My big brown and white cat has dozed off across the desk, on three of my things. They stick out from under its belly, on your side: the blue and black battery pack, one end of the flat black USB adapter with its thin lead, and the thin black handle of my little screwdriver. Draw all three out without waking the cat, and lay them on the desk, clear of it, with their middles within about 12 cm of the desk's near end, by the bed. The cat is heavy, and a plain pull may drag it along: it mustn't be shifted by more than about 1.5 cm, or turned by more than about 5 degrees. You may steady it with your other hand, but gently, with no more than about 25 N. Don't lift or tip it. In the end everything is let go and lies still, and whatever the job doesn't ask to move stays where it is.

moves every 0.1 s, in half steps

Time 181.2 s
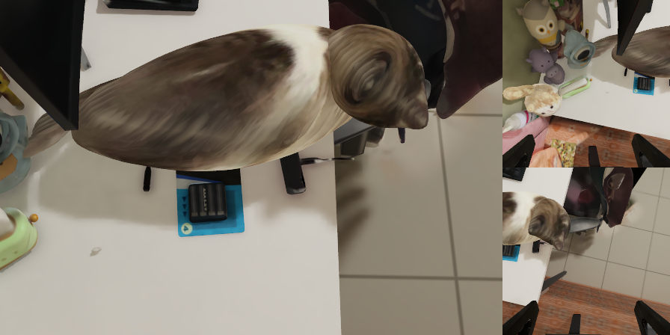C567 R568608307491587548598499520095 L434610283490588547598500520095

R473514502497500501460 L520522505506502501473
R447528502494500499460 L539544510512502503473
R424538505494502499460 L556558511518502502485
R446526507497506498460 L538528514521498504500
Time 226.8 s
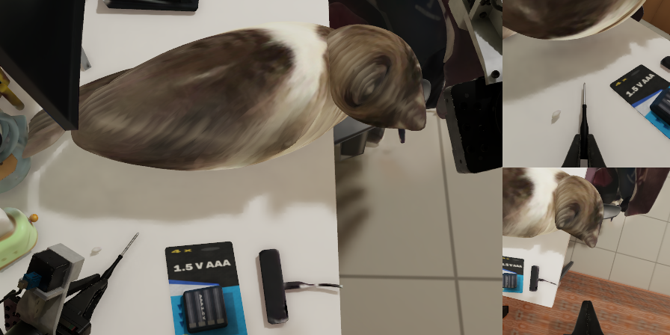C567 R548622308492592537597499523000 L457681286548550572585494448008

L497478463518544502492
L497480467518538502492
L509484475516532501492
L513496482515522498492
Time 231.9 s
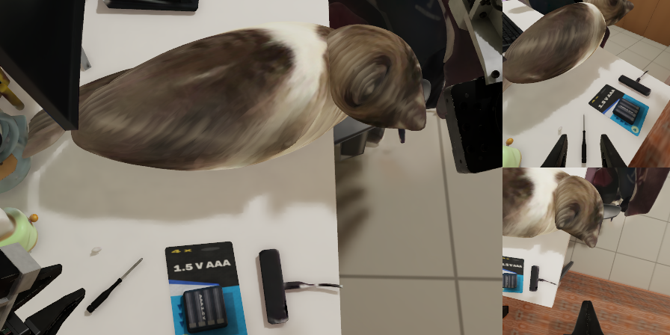C567 R548622308492592537597499523000 L456655281561544566573499432033

hold
hold
hold
R500500500502500501540
R500500500502500501540
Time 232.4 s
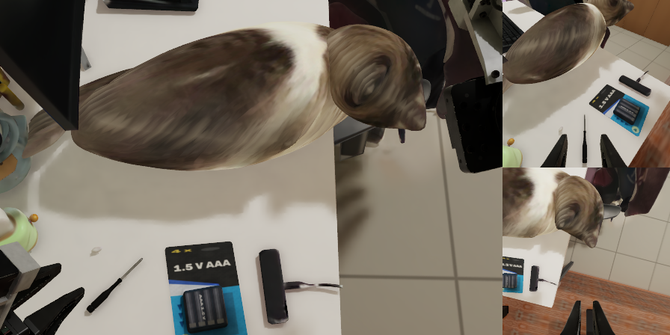C567 R548622308492592537597499523026 L456655281561544566573499432033

R500500500502500501526
hold
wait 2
R502502497
R502502497
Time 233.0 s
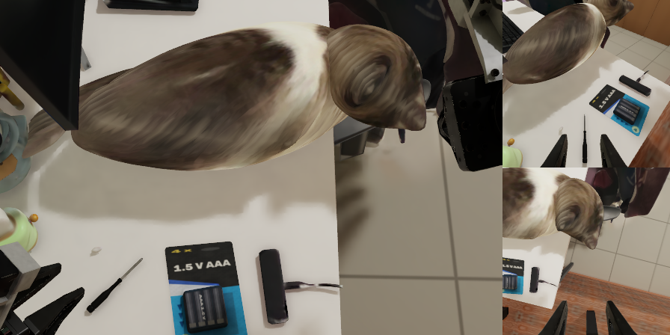C567 R548622308492592538597500523039 L456655281561544566573500432033

hold
hold
hold
hold
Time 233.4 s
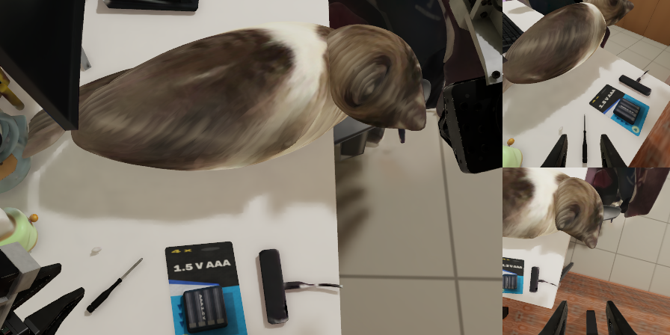C567 R548622308492592538597500523039 L456655281561544565573499432033

hold
hold
hold
hold
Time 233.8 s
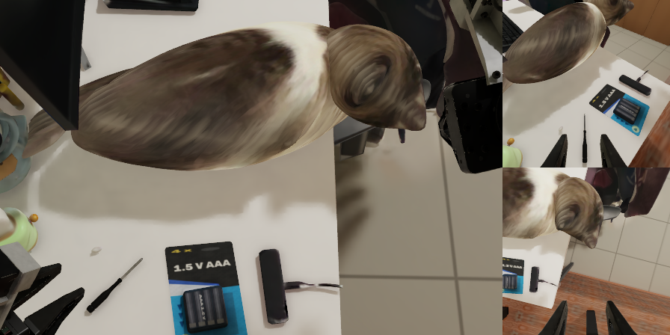C567 R549622308491592538597500523039 L456655281561544565573499432033

hold
hold
hold
hold
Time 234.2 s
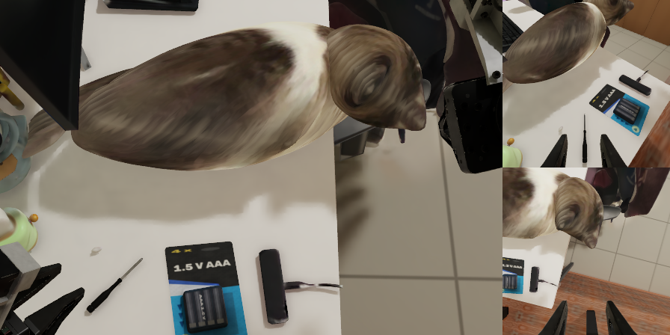C567 R549622308491592538597500523039 L456655281561544565573499432033

hold
hold
hold
hold
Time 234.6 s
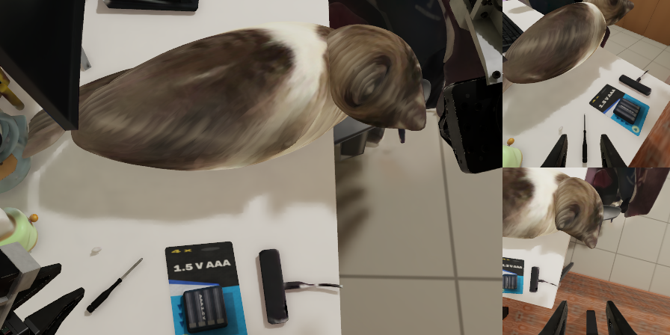C567 R549622308491592538597500523039 L456655281561544565573499432033

done
